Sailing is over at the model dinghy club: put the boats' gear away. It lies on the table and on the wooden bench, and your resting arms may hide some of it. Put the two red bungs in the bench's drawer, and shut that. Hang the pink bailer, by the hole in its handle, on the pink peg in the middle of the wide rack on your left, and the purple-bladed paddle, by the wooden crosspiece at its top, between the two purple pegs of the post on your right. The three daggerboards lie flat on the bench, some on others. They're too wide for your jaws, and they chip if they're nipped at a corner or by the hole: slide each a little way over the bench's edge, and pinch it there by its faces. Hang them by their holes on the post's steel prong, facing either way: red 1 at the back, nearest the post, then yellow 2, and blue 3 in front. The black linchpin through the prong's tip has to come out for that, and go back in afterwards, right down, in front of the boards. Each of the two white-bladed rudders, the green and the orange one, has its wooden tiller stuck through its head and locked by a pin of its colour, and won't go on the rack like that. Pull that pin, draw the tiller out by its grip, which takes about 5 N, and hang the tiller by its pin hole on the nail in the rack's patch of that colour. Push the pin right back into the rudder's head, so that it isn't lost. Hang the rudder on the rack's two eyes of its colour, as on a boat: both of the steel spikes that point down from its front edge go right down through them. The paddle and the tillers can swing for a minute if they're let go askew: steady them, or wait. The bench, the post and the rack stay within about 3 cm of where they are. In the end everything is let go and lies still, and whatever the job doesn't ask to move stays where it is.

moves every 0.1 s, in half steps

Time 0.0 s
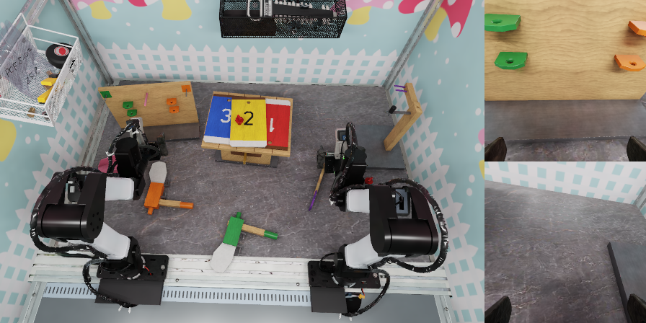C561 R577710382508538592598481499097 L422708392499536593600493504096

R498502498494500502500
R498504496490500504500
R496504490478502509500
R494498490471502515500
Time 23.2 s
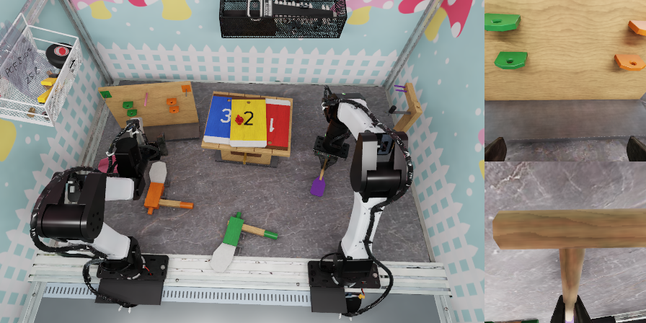C561 R565715365496597475593495464008 L422708392499536593600493504096

R513396521518520453493
R529418525520524449493
R546438534522526449493
R554450540524526447493
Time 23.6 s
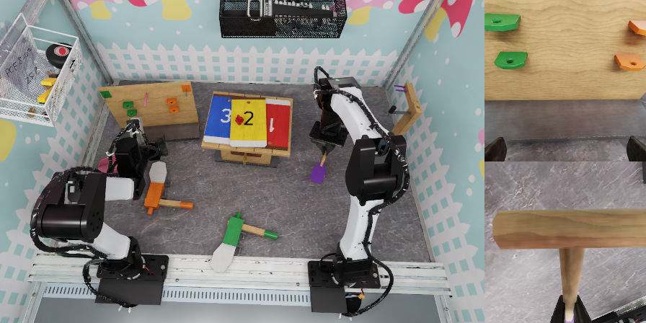C561 R566703372514598486587481455008 L422708392499536593600493504096

R558458547526526449493
R558466551526526449493
R558472553526528449493
R557470555528528449493
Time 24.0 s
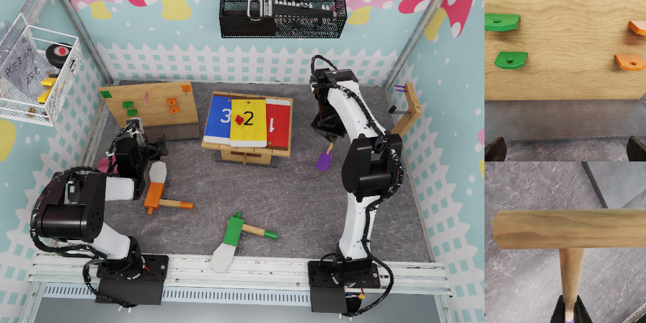C561 R572699380533594496576471442008 L422708392499536593600493504096

R557466555532526451493
R557462555534526450493
R557460557538526452493
R555460564540526452493
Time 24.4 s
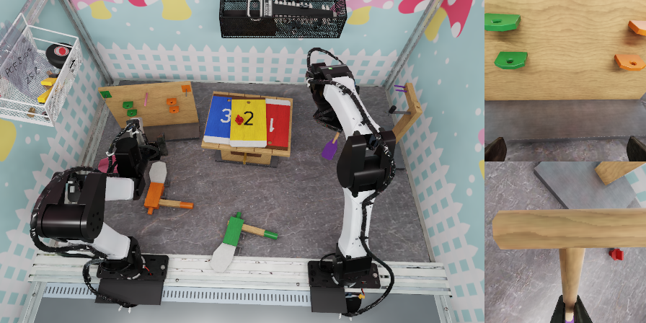C561 R577696388551586504563466430008 L422708392499536593600493504096

R555460564542526454493
R553458568546526454493
R553456568548524454493
R551454568548524454493
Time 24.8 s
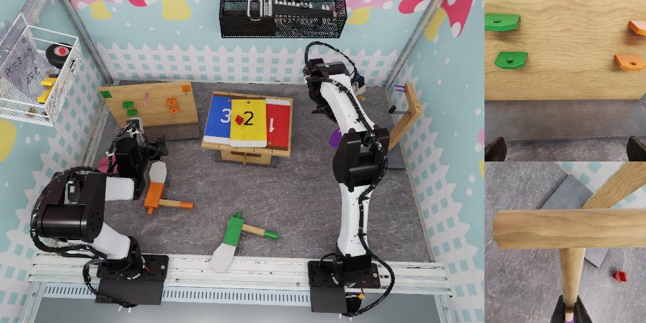C561 R583693397566575511549469418008 L422708392499536593600493504096

R551454568550524456493
R549452568550524456493
R551452564552524456493
R555452564552524458493
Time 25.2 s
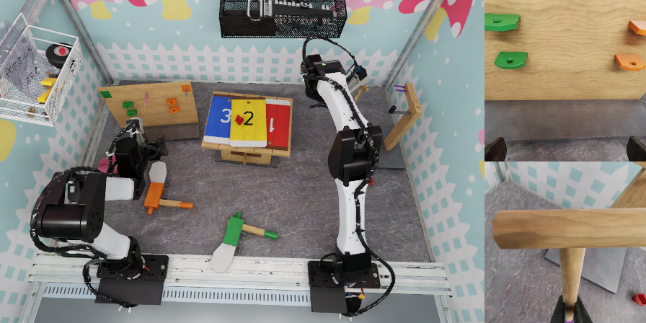C561 R588690407578560518537479409008 L422708392499536593600493504096

R569468555548522460493
R580484552546520464493
R596504540539520468493
R596512532533516474493
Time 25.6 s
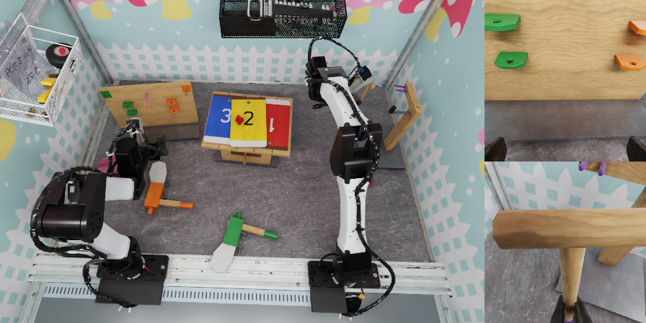C561 R597693413586548519527489404008 L422708392499536593600493504096

R583504528529512479493
R557486523525508481493
R547468522525506483493
R543466516521506485493
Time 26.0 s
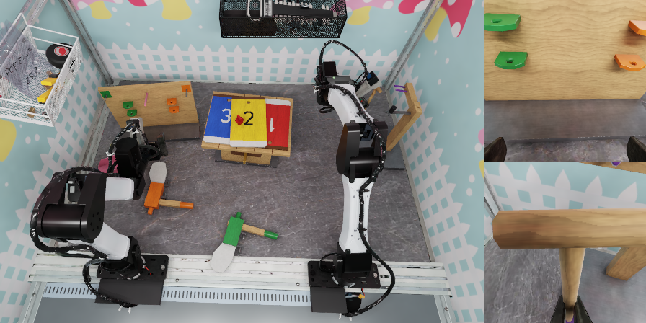C561 R605698415588544520525493403008 L422708392499536593600493504096

R544470508517506485493
R546468502515506485493
R540466500513506487493
R534456500515506487493
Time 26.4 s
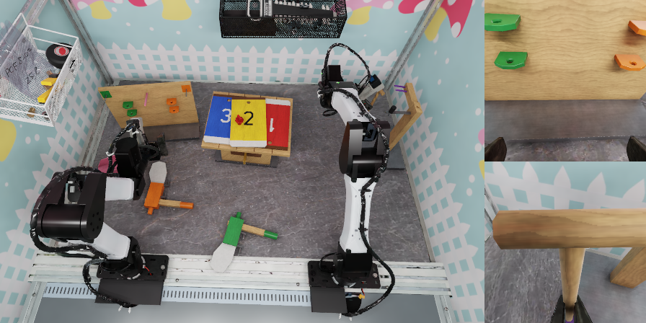C561 R609702416589542519525493403008 L422708392499536593600493504096

R530446501518506489493
R532448499516506489493
R532448495514506489493
R532446495514506489493
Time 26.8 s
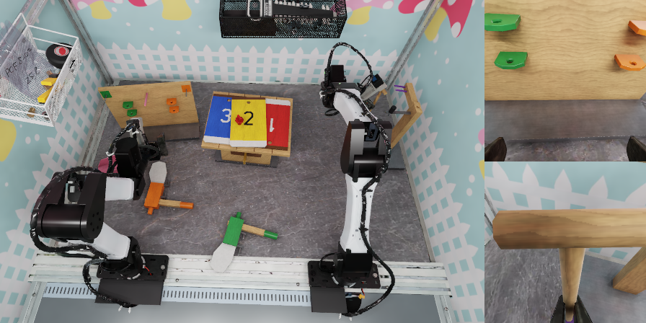C561 R612702417589541520525493403008 L422708392499536593600493504096

R528446493514506491493
R522446495516506491493
R518446495516506491493
R518448495516506491493
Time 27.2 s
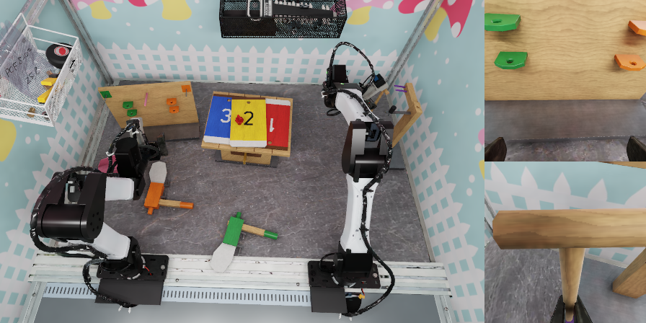C561 R613702417589541520524494403008 L422708392499536593600493504096

R516448493514506491493
R516448493514506491493
R516448493514506491493
R516450493514506491493
R516448493514506491493
R516448493514506491493
R516448493514506491493
R516448493514506491493
R516450493514506491493
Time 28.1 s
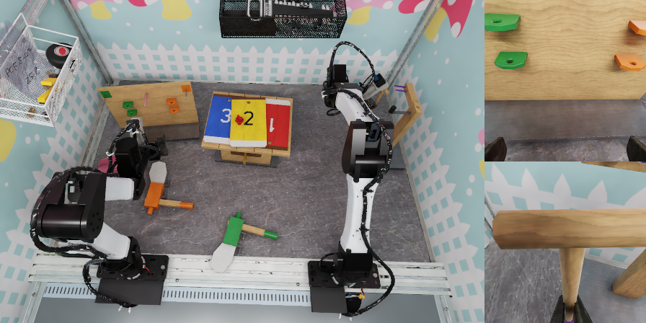C561 R613700417589540520524495403008 L422708392499536593600493504096

R516452493514506491493
R512466495510504494493
R508482496504504496493
R506490496
